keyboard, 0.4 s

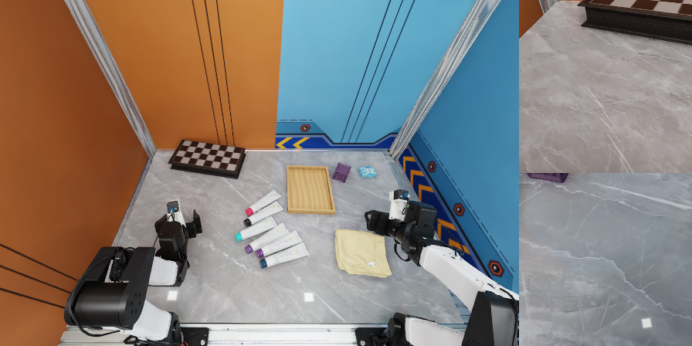R 406 712 396, 0 66 75, 98 16 -13, 86. L -287 726 415, -23 32 92, 97 8 22, 96. Camera 797, -1 77 64, 100 1 0

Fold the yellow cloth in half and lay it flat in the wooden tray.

R> d9 r1 s29 k12 q4 j9 x9
